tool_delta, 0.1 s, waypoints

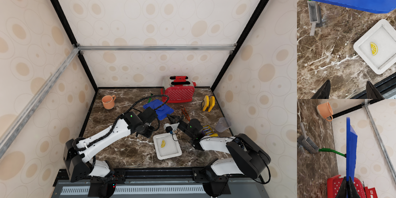R 131 690 435, -71 5 70, 18 -95 26, 3. L -9 685 329, 20 93 31, 85 -1 -53, 55. Camera 879, 0 77 64, 100 0 0

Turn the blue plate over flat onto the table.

R485493496510500552497 L499522528505505490499
